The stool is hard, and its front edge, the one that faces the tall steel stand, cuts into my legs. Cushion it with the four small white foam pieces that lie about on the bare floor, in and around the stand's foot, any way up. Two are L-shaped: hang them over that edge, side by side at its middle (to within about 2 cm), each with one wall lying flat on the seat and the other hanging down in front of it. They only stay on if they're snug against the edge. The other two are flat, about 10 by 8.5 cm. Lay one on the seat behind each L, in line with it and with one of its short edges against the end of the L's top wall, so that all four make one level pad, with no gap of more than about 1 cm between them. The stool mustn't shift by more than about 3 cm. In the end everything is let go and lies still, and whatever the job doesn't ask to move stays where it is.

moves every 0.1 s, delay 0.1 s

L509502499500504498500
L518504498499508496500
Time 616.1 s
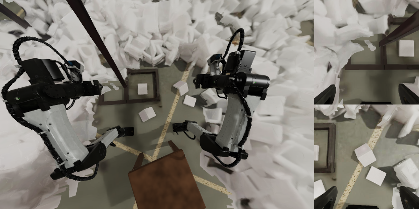C579 R568615310494588547600502509094 L417614296494588546600502509094

L531507496498514494500
L542508494498520492500
L549510492497523491500
L551510489497524490500
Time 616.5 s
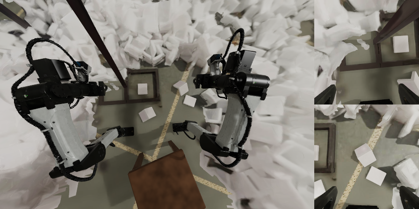C579 R568615310494588547600502509094 L424617297502590544600498498094

L551510487496525490500
L550510486495525489500
L550511486494525489500
L551513485493525489500
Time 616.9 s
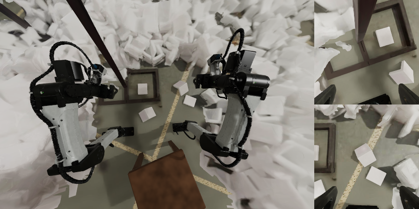C579 R568615310494588547600502509094 L438621296518590539597492476094

L550515485491525489500
L549516485489524489500
L548517486488523489500
L549518484487523490500
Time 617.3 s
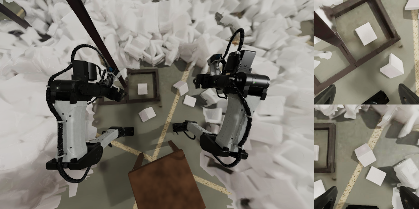C579 R568615310494588547600502509094 L451625295532591528587483454094

L549517483487522490500
L548515482487521490500
L547514483487520490500
L546514485487519490500
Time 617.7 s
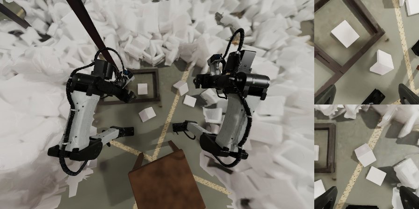C579 R568615310494588547600502509094 L465631293541590511575474439094

L547513488488518490500
L547511491490518489500
L547509494493517489500
L547507497496517488500
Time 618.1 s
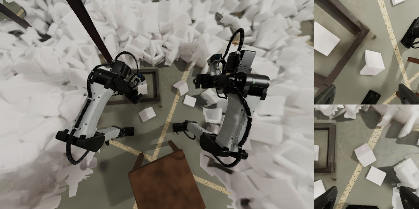C579 R568615310494588547600502509094 L476636291545589495563464432094

L548506499499516488500
L548505501500516488500
L549505502501516488500
L549505503502516488500
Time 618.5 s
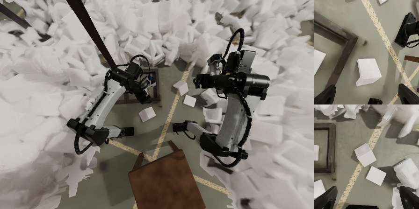C579 R568615310494588547600502509094 L491643291549586484548458423094

L548506502503516487500
L548505501503516487500
L548505500503516487500
L549506500504516487500
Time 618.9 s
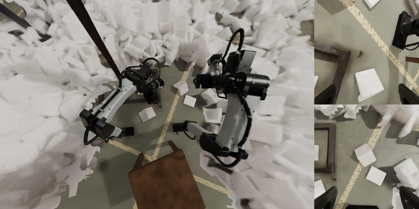C579 R568615310494588547600502509094 L503649291551583479533458416094

L549506499504515486500
L549506499504515486500
L549505499504515486500
L550505498505515486500
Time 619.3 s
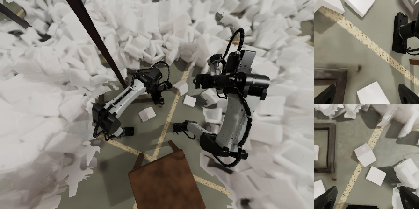C579 R568615310494588547600502509094 L516654292554581476518460410094

L550505497505515486500
L550505497505514486500
L550504497505514485500
L549505497505513485500
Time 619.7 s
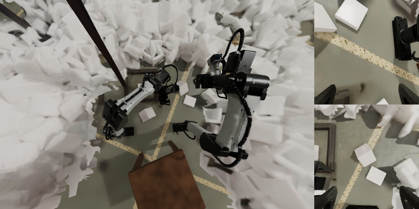C579 R568615310494588547600502509094 L529659292557578474504466406094

L550504497505513485500
L551504497505513485500
L551503497505513485500
L550503497505512485500
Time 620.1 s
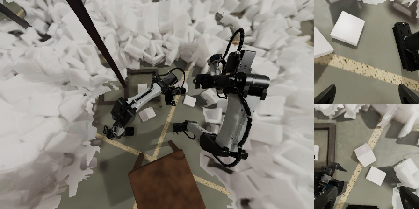C579 R568615310494588547600502509094 L542664292561574473491472404094

L550502497505511485500
L551501498505511485500
L551500498506511484500
L551500498506510484500
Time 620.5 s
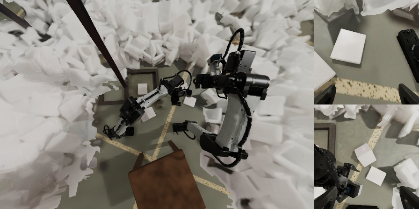C579 R568615310494588547600502509094 L555668293566570473481481404094

L549501497505510484500
L550501498505509484500
L550501498506509484500
L549501497506508484500
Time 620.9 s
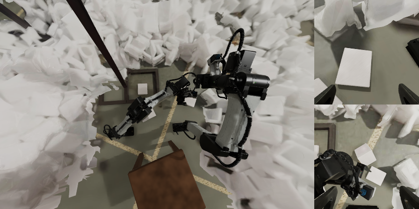C579 R568615310494588547600502509094 L569671294572564474473491404094

L536498495504507487500
L532498495503507488500
L530499496502506489500
L531499497502506488500
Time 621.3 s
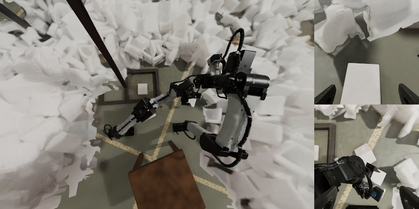C579 R568615310494588547600502509094 L579673295577559475470500405094

L524501494500506491500
L519504491499505493500
L516503492499505494500
L515503492498505494500
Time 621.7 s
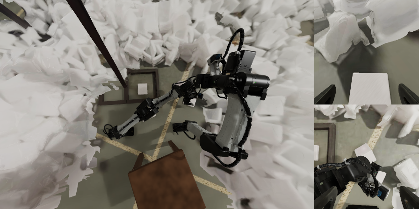C579 R568615310494588547600502509094 L585675295580555476468505405094

L514504492498505495500
L513505492498504495500
L513505491498504496500
L513504491498504496500
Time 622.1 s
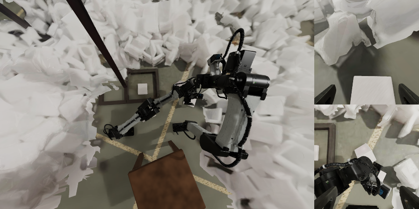C579 R568615310494588547600502509094 L587677296581554476468507406094

L512503491498504496500
L509501492497504496500
L507500492497504497500
L507498493497504497500
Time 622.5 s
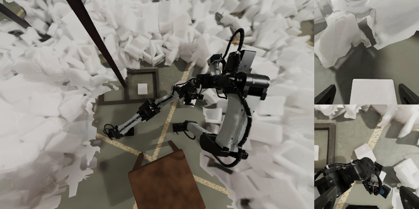C579 R568615310494588547600502509094 L588678295581553476467507406094

L506498492497504497500
L505499492497504497500
L503502491497503498500
L503501494498502499500
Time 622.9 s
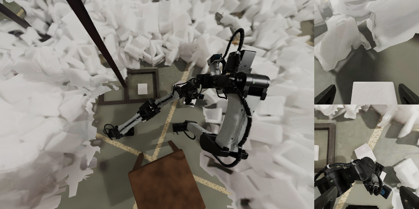C579 R568615310494588547600502509094 L589678295582552474466507406094

L503499496
L502499499
hold
hold
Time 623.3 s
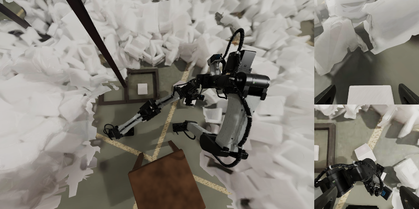C579 R568615310494588547600502509094 L590678293582550472464506407094

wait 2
L498505501
L496509501
L495512501
L494515500499500502500
L493515500
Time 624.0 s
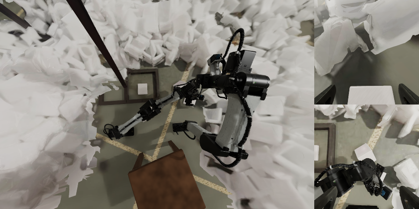C579 R568615310494588547600502509094 L590679293582550472464506407094

L494514501
L493517500499500503500
L493516500
L493515500
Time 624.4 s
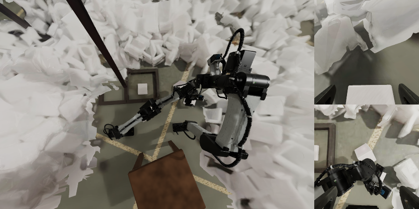C579 R568615310494588547600502509094 L590680293582550472464506407094

L493515500
L493515500
L493515500
L493515500
L495512499
L497507499
L499503500
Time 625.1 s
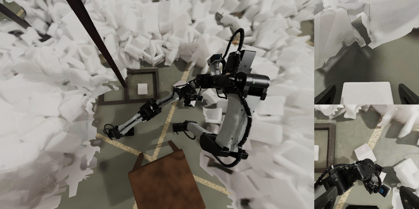C579 R568615310494588547600502509094 L589683292580552471464504407094

hold
hold
hold
L500499503
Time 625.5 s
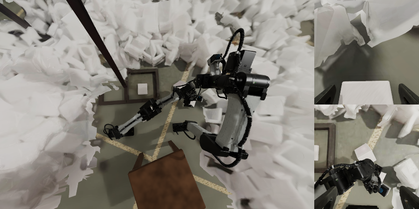C579 R568615310494588547600502509094 L589684292580552471464504407094

L499499505501499499500
L499499505
L499499505
L499497505
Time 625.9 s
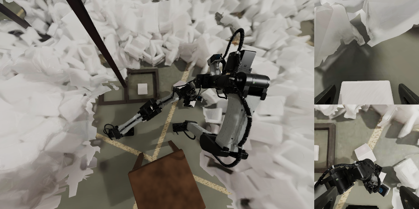C579 R568615310494588547600502509094 L589684292580552471464504407094

L500497505
L499497504
L499497504
L498505503499499501500
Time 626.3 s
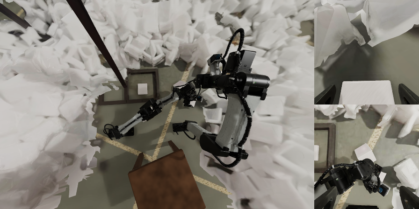C579 R568615310494588547600502509094 L589684293581552471464505407094

L498512501498499502500
L499514500
L500515500
L500515500
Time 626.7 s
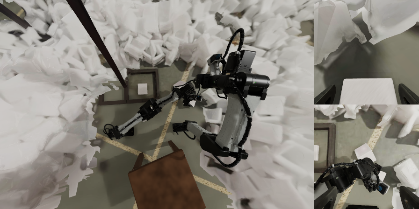C579 R568615310494588547600502509094 L588686293580552471464504407094

L500513500
L501507501499500501495
L502503501499500500495
L502501501500500500495
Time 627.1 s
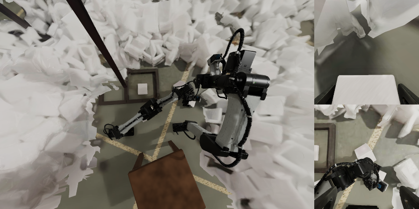C579 R568615310494588547600502509094 L588690293580553471464502407091

L502499501500500500495
L502499501500499500495
L502499501500499500495
L502499501500499500495
